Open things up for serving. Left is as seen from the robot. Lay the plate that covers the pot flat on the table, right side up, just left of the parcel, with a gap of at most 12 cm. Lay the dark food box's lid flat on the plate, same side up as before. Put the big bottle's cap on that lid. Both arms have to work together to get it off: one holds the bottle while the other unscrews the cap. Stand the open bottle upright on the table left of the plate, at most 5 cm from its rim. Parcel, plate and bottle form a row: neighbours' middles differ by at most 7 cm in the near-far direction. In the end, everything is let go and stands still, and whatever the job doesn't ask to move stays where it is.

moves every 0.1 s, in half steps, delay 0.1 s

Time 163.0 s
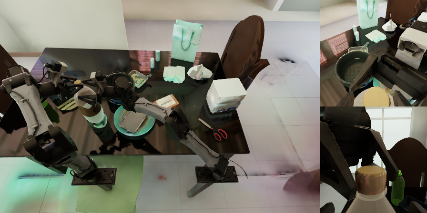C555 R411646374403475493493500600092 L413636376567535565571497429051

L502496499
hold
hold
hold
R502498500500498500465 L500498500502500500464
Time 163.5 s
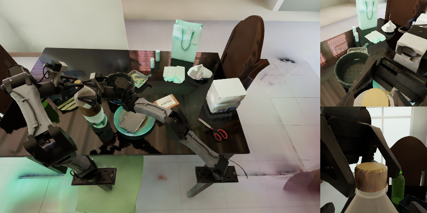C555 R410647374403476493493501600092 L413636376568535565570496429051

R502498500500498500465 L500498500502500500464
R502498500500498500482 L500498500502500500482
R502498499500498500491 L500498500500500500485
R502498500500498500491 L500498500500500500485
R502498499500498500491 L500498500500500500485
L500498500500492502490
L498498500500482500490
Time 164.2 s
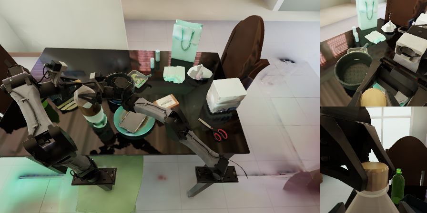C555 R410647375403476494493501600066 L414636377568534565570497429030

L498498501501470502490
L496498501500458502490
L492498506498450501490
R499498506 L491498510496444499490
R498498508 L491498512495442497490
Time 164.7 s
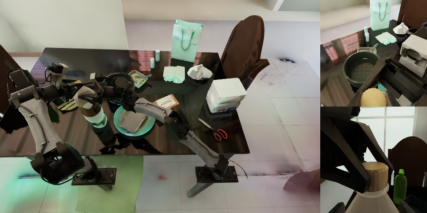C555 R411647373403476491490500600066 L414636376554534577582500443030

R498498508 L489498512495440495490
R497498505 L488498507497438495490
R497498503 L486498505497438493490
L487498503499438494490
L487498501499438494490
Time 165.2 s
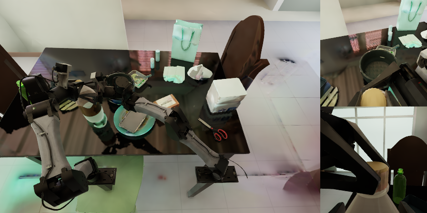C555 R411647374403476491491501600066 L413636377524536590596501474030

L488498499502438492490
R497500497 L486498497502438492490
R497500497 L487498495504440493490
R497500495 L487498495504440493490
R497500495 L487498493506440493490
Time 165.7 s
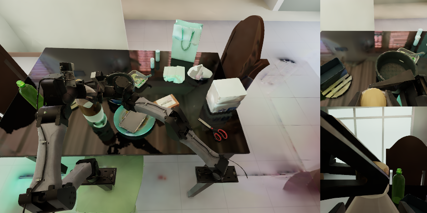C555 R411647375403476493492502600066 L412636378490537592600503509030

R497500495 L488498491506440493490
R497500495 L487498493506440493490
R497500495 L488498491504440493490
R497500495 L490496491504444493490
R497500495 L490496489505448495490
